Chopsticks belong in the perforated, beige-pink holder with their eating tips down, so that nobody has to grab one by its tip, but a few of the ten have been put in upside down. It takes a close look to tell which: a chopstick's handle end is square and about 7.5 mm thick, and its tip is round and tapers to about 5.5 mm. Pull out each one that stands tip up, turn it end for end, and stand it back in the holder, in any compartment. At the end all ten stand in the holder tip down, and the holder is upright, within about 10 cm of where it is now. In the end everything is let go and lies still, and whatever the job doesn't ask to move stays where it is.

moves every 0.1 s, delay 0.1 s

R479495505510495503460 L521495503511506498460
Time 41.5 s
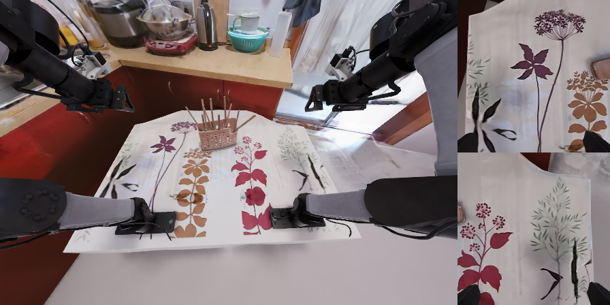C554 R581569341498588548600501504092 L419569336500589545600498504092

R459490510521491505460 L541490506522512496460
R436487508529485508461 L565487500531519493461
R425479506535483510481 L578477495538522491481
R423475506536482512490 L578474495539522490490
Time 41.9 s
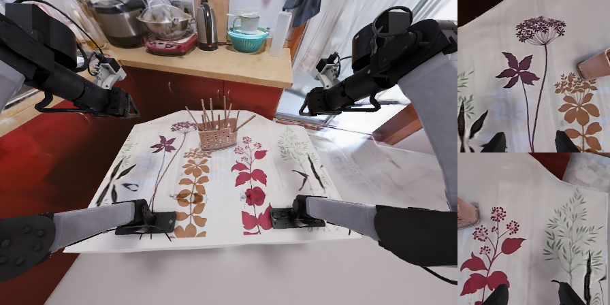C554 R565571339487579560598502519035 L435572333511580559599496486035

R425475509535483513500 L574475498537521489500
R428476510534484513500 L567478501534519489500
R429476509533485513500 L562479502532517489500
R439478506528487512500 L552480501528513490500
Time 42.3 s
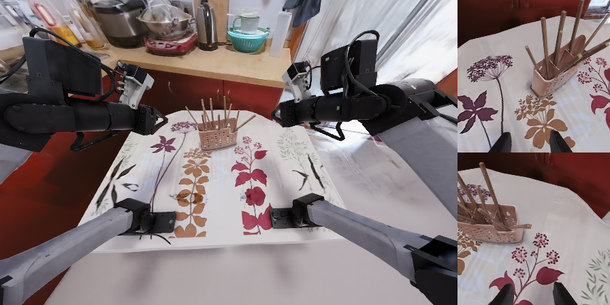C554 R539573337462559571589502545035 L460572328538559572590496456035

R449479504524490512500 L544479500524510491500
R468479505519495510500 L529480502519506492500
R480480504514497509500 L517482503514502493500
R491478505511500508500 L506482504510499494500
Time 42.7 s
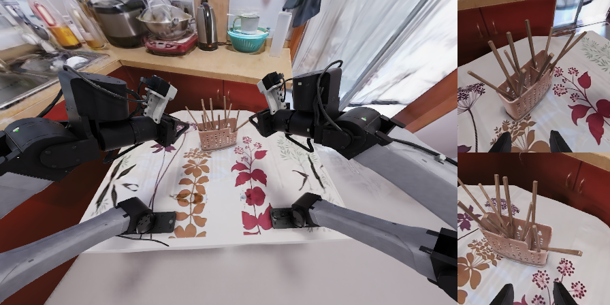C554 R526573337451547574583499556035 L473572326550546573583500444035

R495479504509501507500 L502482504508498494500
R497482502507501506500 L501484503507498495500
R497484501506500505500 L500486502506498495500
R498485501505500505500 L500487501505498496500
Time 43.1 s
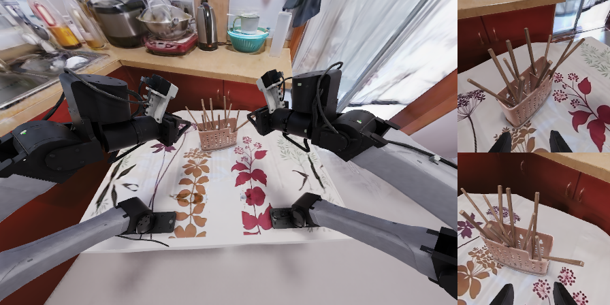C554 R525572338451544575583499555035 L473571326550544574583501444035

R498486500505500505500 L500488501505499496500
R499488500504500504500 L500489501504499496500
R499492500502500503500 L500493501503499497500
R499497501 L500497501
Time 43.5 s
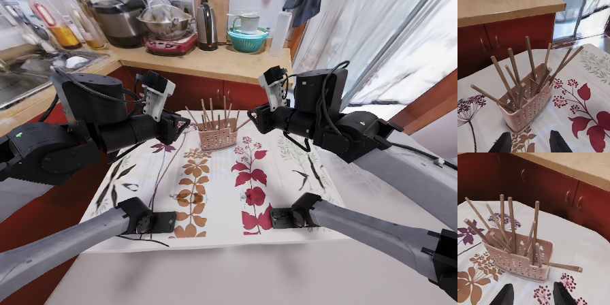C554 R525569338449539577583500555035 L473568327551539577583500445035

hold
hold
hold
hold
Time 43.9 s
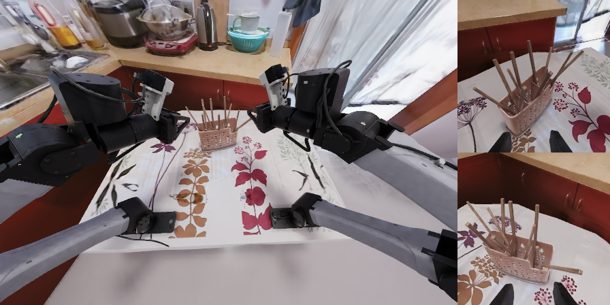C554 R524568339449538577583500555035 L473567327551538577584500445035

R491507515506499497500
R483512530512498495500
R479527539509498494500
R478534542506499493500
R483527535504500496500
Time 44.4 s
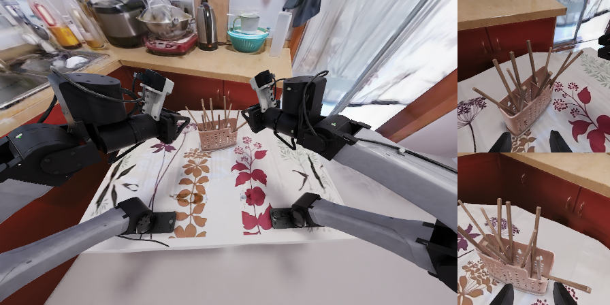C554 R517580348450540577582495557035 L473567327551538577584500445035

R487514528506500498500
R491506523506500500500
R492508522505500499500
R496512518503500498500
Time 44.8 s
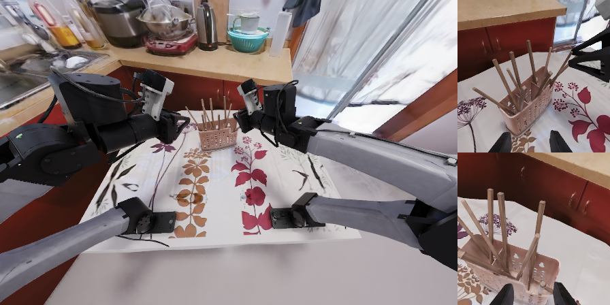C554 R513583354449537577582494557035 L473568327551538577584500445035

R498513515501500497500
R501509510
R502505507
R503503506
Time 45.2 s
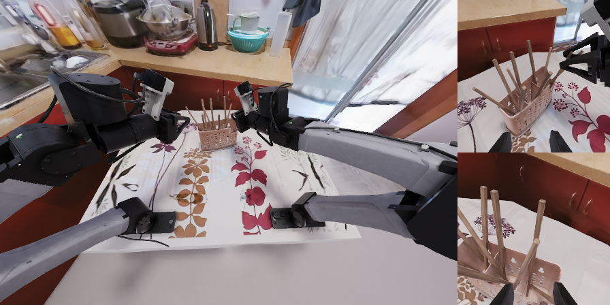C554 R512586357450538578582493557035 L473568327551538577584500445035

R504503505
R503504504
R501503502
hold
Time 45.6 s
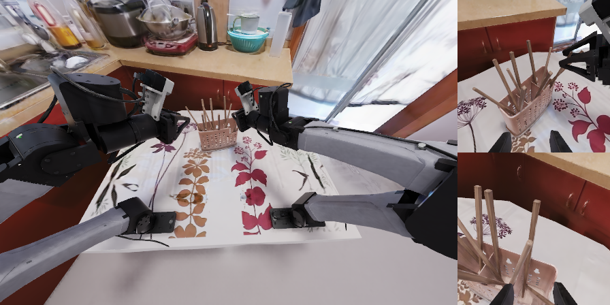C554 R513587358451538578582491556035 L473568327551538577584500445035

hold
hold
hold
R499500499500500501466 L500501500500500500518
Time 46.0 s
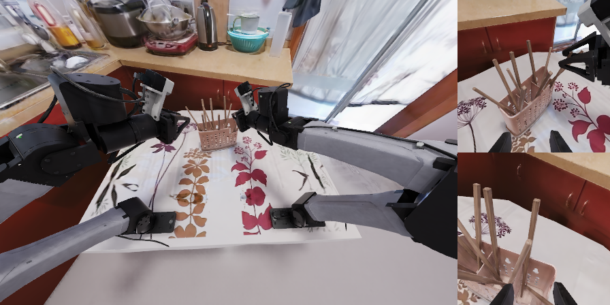C554 R513587358451538578582490556035 L473568327551538577584500445035

R499500499500500501466 L500500500500500501518
R499500499500500500487 L500501500500500500510
R500501499499500500494
R499491496496500499494
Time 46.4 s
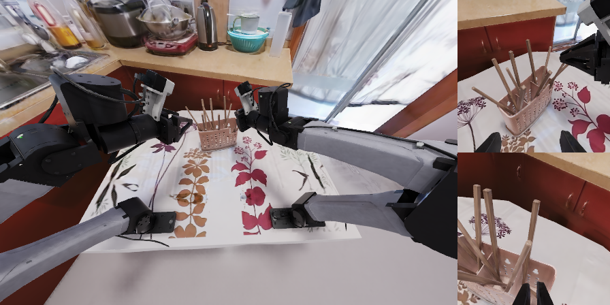C554 R513587358451538578582490556007 L473568327551539577583500445052

R498482494492500498494 L499499500
R496466495491500498494
R496456495492500499494
R497459494491501499494 L497492507494496491500
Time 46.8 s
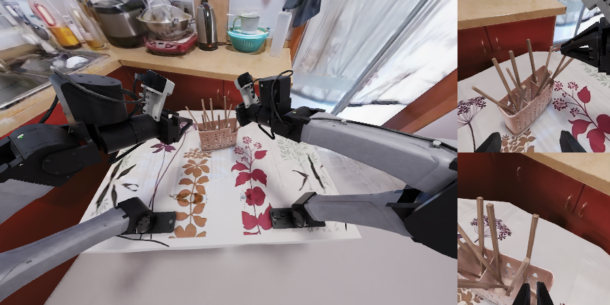C554 R513576359451539578582491556007 L473568327551539577583500445052

R497467492490500498494 L495485515488493482500
R497472491489500497494 L492477522483487473500
R498472491489500497494 L493470526480484467500
R500471488489500497494 L496472522479483463500
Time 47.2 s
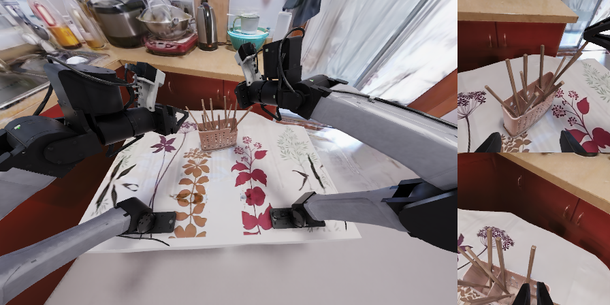C554 R512562360451542577583494556007 L469564334547539580588478459052

R502471486489500496494 L496476519478482462500
R503471484486500501494 L497480516477482461500
R502471484484501505494 L498481515477482461500
R518474496475508515494 L498481514477481460500
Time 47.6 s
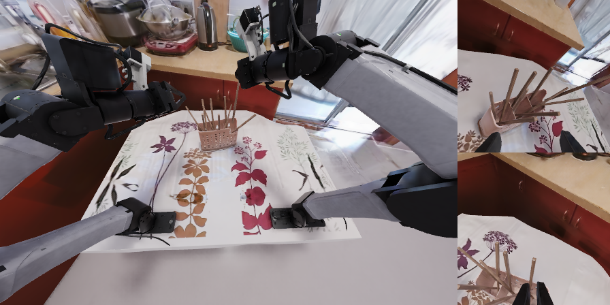C554 R511548359450545575583498556007 L467559341543540581580442486052

R533478509468515522494 L499484513477481460500
R549486520461523530494 L499486513477480461500
R552495520456526535494 L499487513477480461500
R545507512454526539494 L499488513477480461500
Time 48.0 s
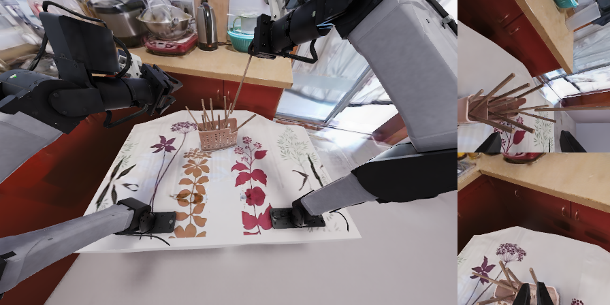C554 R528536371454550573588539529007 L466556347541542581550415519052

R539514506455526541494 L498489513477480461500
R528524497455526543494 L500491512479482465500
R521527492456527544494 L502492511481484468500
R505531486457529546494 L503494509484487474500
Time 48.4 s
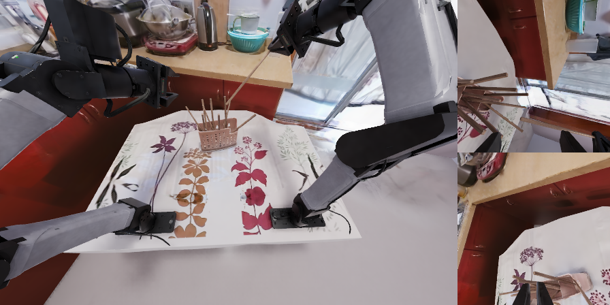C554 R540542375453557567566574484007 L465555351539545581516411542052

R494538482456530546494 L502495508487489479500
R473537474459530544494 L502496507491493485500
R458523470466530541494 L502497506494496490500
R448508470476523533494 L504499509496498494500
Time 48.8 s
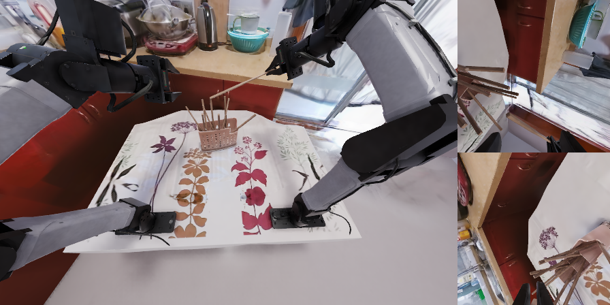C554 R536559370448566555529574439007 L466556352539546580501413550052

R447500475482517526494 L506500513498500497500
R464495486489513516494 L509502519
R479496492493510510494 L512501524
R492495495496508505494 L513498525503501497500
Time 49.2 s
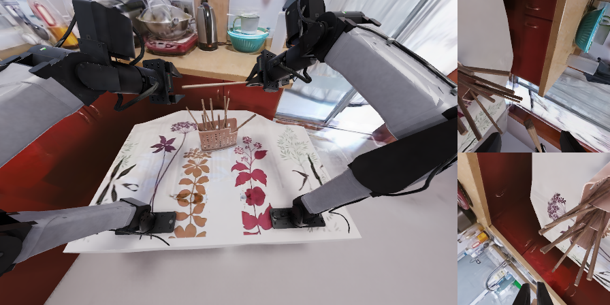C554 R520561364440563550508567426007 L467560356538550578500416554052

R499495495498506502494 L512496525504500497500
R501494494499505501494 L511493520504501497500
R501494494500503500494 L510492516504501497500
R501494493 L508490511504501498500
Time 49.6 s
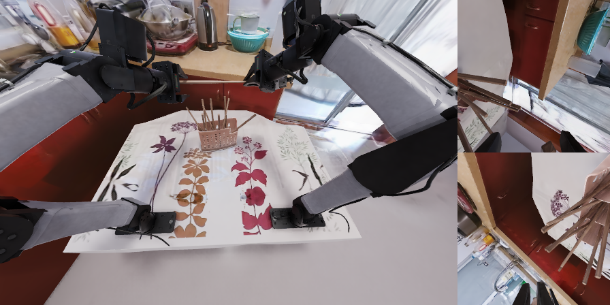C554 R519561365441562551504566425007 L469563362538550578499416554052

R501495493 L507489508504501498500
R501495493 L506489506504501498500
R502496494 L505490506503501498500
R502499496 L504491506503500498500
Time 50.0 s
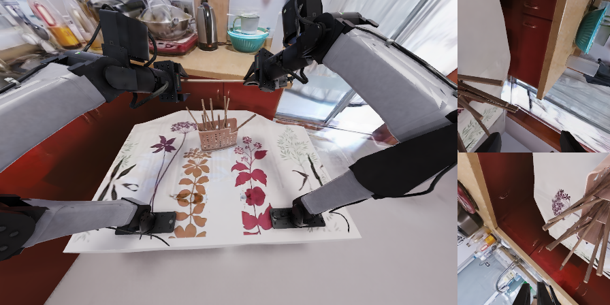C554 R519559364441561553503567426007 L470562362539549578499415553052

R501503498 L504492505
R500504499 L504492505
R500504498 L503493504
R500504498 L501494503
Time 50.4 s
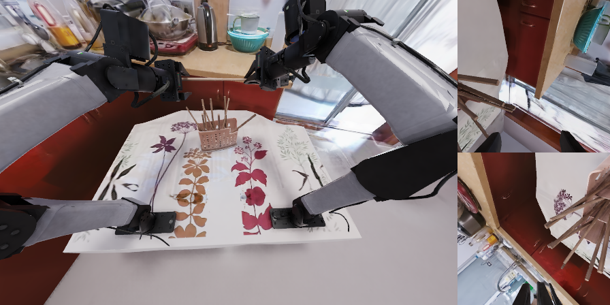C554 R519559363441561553502567426007 L471561363539547579498415552052

R500504499 L500496501
R500503499
R500503500
R499502500
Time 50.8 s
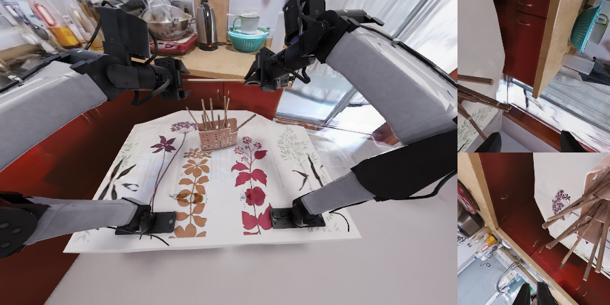C554 R520560363442562553503566425007 L471560363540546579498414551052

R499502501
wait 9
L500500499500500500460
L500500499500500500460
L500500499500500500467
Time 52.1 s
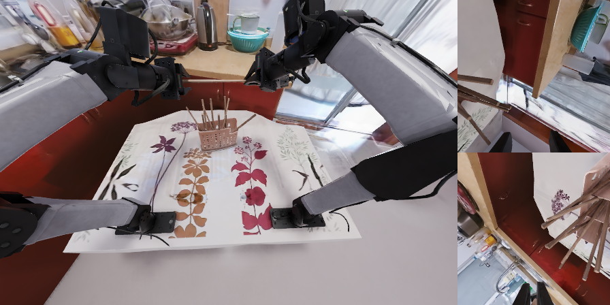C554 R519560363442562552503566425007 L471560364540546579498414551011

L500500499500500500488
L500500499500500500492
L500500499500500500493
R500500500500500500540 L500500499499500500493
R500500500500500500540
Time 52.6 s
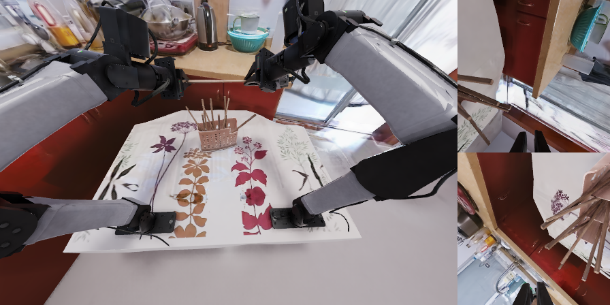C554 R519560363442562552503566425019 L471560364540546579498414551009

R511491488503499497533
R522482476506497495508
R522481471519489485500 L486494498507512513493
R520479467531481476500 L472490497514524525493
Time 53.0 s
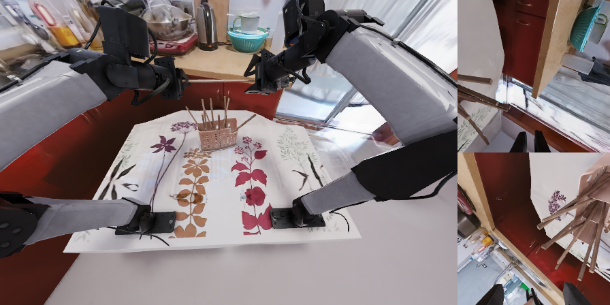C554 R521559360442563552508568427052 L471560363540546579500413550009

R515484471540476469500 L457478502521530536493
R509489478544473465500 L453469505526533542493
R502492484546471464500 L472466507528536546493
R501489490549470464500 L487474508526537548493
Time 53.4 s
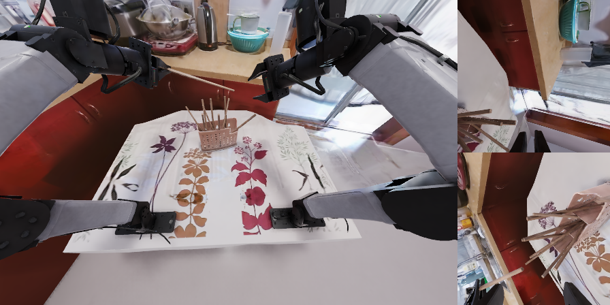C554 R524560350447562557546578458052 L453546367541539583539411524009

R500486491551470464500 L506485506524537549493
R499483491552470465500 L516489502525536549493
R497483490553470465500 L527495496526534550493
R496484490554471466500 L535499492527533550493
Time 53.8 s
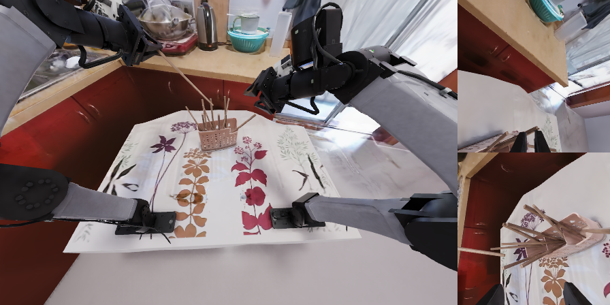C554 R522565344447556564579559514052 L458535369549538579579443478009

R494488489552472467500 L547510486527532548493
R492490488551473469500 L548519485526529546493
R491491488544477474500 L541529484521523538493
R490493488538481479500 L533531482518518531493
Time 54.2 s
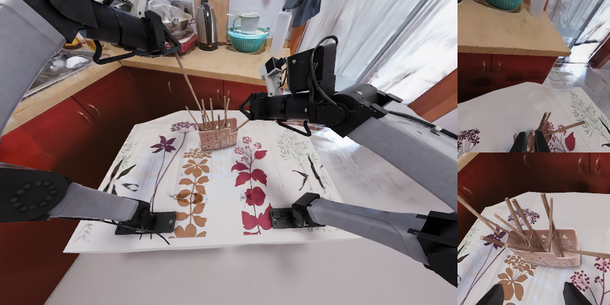C554 R519570339444549566582526551052 L474539363557542570581480446009

R492489492529487487500 L519523486514511521493
R495487494522491493500 L510513490511507514493
R499482499517496498500 L502504497509503508493
R501479501513498501500 L499503500506502505493
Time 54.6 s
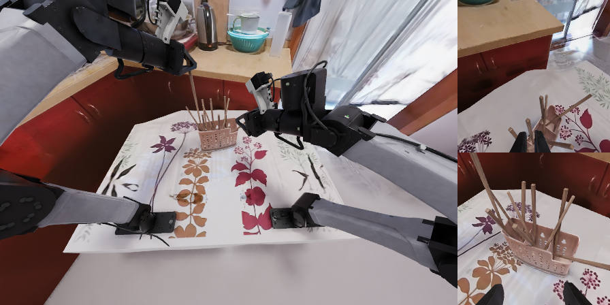C554 R517574335441546567576505564052 L480545359557545568577498436009

R501478502511499502500 L498503501504501503493
R501478502510500503500 L498503500503501502493
R502479502509500503500 L498503500503501502493
R502480501508500503500 L499503500503501502493
